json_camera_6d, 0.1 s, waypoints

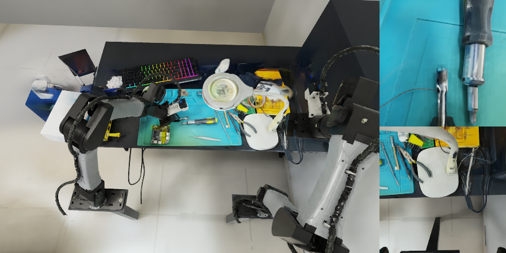R 329 0 627, 2 1 100, 100 6 -2, 93. L -55 -34 962, 62 24 74, 20 87 -45, 9. Camera 849, 1 -47 -88
{"right": {"position": [0.329, 0.000, 0.627], "rotation": [0.058, -0.998, 0.005, 0.998, 0.058, -0.021], "gripper": 0.093}, "left": {"position": [-0.055, -0.034, 0.962], "rotation": [0.754, -0.433, -0.494, 0.205, 0.869, -0.450], "gripper": 0.009}}

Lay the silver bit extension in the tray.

{"right": {"position": [0.329, 0.000, 0.627], "rotation": [0.058, -0.998, 0.005, 0.998, 0.058, -0.021], "gripper": 0.093}, "left": {"position": [-0.055, -0.052, 0.938], "rotation": [0.735, -0.416, -0.535, 0.205, 0.889, -0.409], "gripper": 0.004}}
